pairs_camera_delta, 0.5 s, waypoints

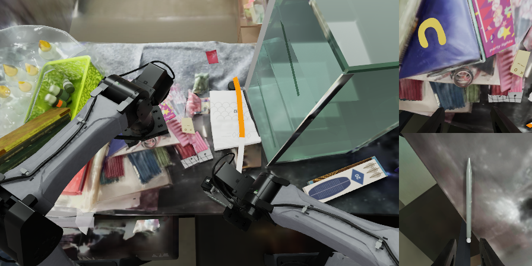R 102 208 697, -7 38 92, 52 -78 36, 29. L -138 0 683, -6 24 97, 93 -34 14, 56. Camera 773, 0 -40 -92

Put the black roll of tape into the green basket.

R: position x=-1 y=+0 z=+0 rotation rx=+0.0 ry=+0.1 rz=+0.3 grip=-1 | L: position x=+4 y=+14 z=+18 rotation rx=-1.4 ry=-9.6 rz=-4.7 grip=+1
